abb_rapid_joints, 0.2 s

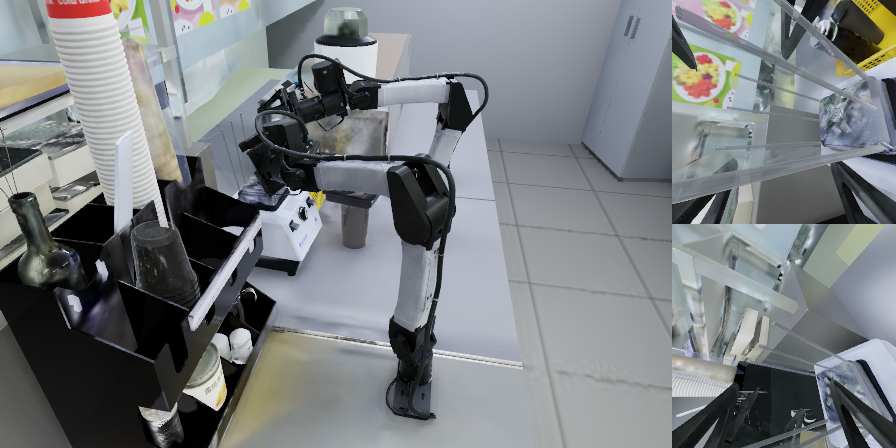R joints 18 78 76 -14 -3 63, 418 -123 367, 90 36 -25, -5 -49 -87, 92. L joints -29 90 76 -2 15 75, 417 -7 317, 70 -67 -26, -40 -7 -91, 92. Camera 21 929 777, 18 -83 -54, -98 -21 0
T_ROB_R: MoveAbsJ [17.9,77.8,76.2,-13.7,-3.0,63.5], vmax, fine, tool0;
T_ROB_R: g_MoveTo 91.8;
T_ROB_L: MoveAbsJ [-29.2,89.6,75.7,-2.0,14.5,75.1], vmax, fine, tool0;
T_ROB_L: g_MoveTo 91.5;

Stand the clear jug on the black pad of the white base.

T_ROB_R: MoveAbsJ [17.7,77.1,74.7,-15.1,-4.0,62.9], vmax, fine, tool0;
T_ROB_L: MoveAbsJ [-28.6,89.0,73.6,-2.6,14.8,74.5], vmax, fine, tool0;
T_ROB_L: g_MoveTo 91.8;
